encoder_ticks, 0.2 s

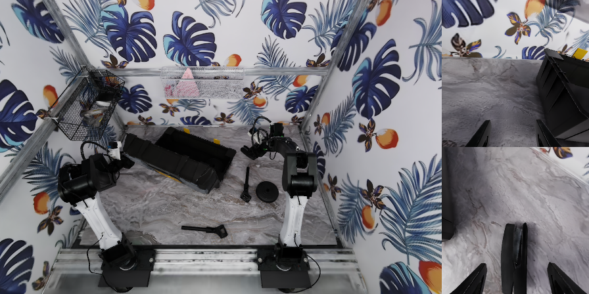R joints -2 125 91 -23 -31 -39, 529 -235 71, 48 50 -72, 72 -69 0, 68. L joints 27 126 56 52 52 -1, 488 406 82, 88 -44 -19, -38 -88 26, 50. Camera -125 -60 894, 63 0 -78, 0 -100 0
2024,3468,3083,1786,1690,1604,68,2358,3477,2682,2634,2645,2034,50

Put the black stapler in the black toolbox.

2024,3458,3074,1773,1695,1615,68,2358,3477,2682,2634,2645,2034,50
